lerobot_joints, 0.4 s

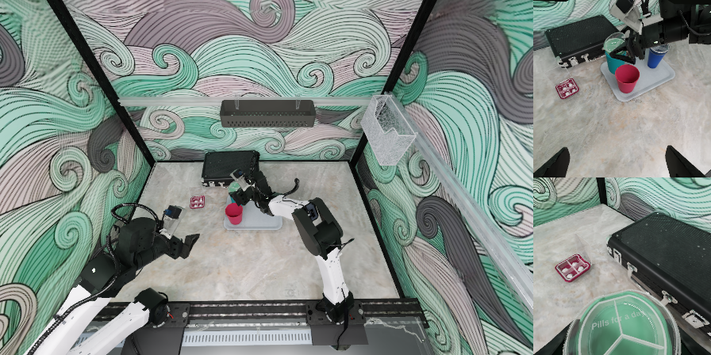R joints 34 122 79 15 -15 -7, 464 64 123, 57 69 -44, 77 -63 0, 74. L joints -28 35 48 -49 0 0, 200 195 249, 71 -38 -59, -47 -88 0, 88. Camera -122 -56 898, 64 -2 -77, -1 -100 1
{"right_j1.pos": 34.0, "right_j2.pos": 122.2, "right_j3.pos": 79.3, "right_j4.pos": 15.1, "right_j5.pos": -15.0, "right_j6.pos": -7.2, "right_grip.pos": 80, "left_j1.pos": -28.4, "left_j2.pos": 35.4, "left_j3.pos": 47.9, "left_j4.pos": -48.8, "left_j5.pos": -0.3, "left_j6.pos": -0.3, "left_grip.pos": 95}

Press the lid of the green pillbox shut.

{"right_j1.pos": 34.0, "right_j2.pos": 122.6, "right_j3.pos": 78.4, "right_j4.pos": 16.7, "right_j5.pos": -15.0, "right_j6.pos": -6.5, "right_grip.pos": 69, "left_j1.pos": -28.4, "left_j2.pos": 35.4, "left_j3.pos": 47.9, "left_j4.pos": -48.8, "left_j5.pos": -0.3, "left_j6.pos": -0.3, "left_grip.pos": 95}
